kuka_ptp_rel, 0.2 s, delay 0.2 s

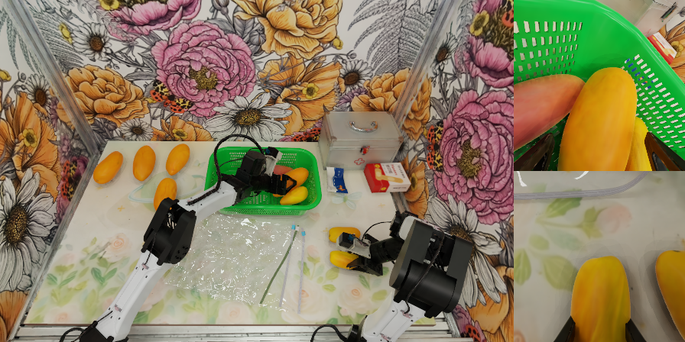R joints -29 99 51 -53 -34 -110, 247 -337 23, 14 55 -82, 97 -23 1, 38. L joints -36 154 128 -6 21 -20, 526 -159 56, 43 -76 -49, -60 -64 47, 87. Camera -136 -47 878, 65 -2 -76, -1 -100 1

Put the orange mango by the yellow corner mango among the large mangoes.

R: GRIP(0.0)
L: PTP_REL {A1 -0.22, A2 2.05, A3 3.44, A4 -1.44, A5 -0.24, A6 0.07}
L: GRIP(86.0)
